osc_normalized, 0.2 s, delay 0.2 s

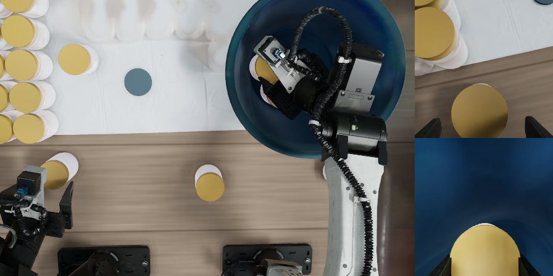R 423 -164 111, 36 42 -83, 74 -68 -2, 53. L 209 254 104, 56 -10 -83, -19 -98 -1, 74. Camera 431 -17 855, -18 -3 -98, 0 -100 3

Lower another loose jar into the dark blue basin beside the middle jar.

[-0.004, -0.004, -0.020, 0.000, 0.000, 0.000, 0.10, 0.001, 0.000, -0.026, 0.000, 0.000, 0.000, -0.58]
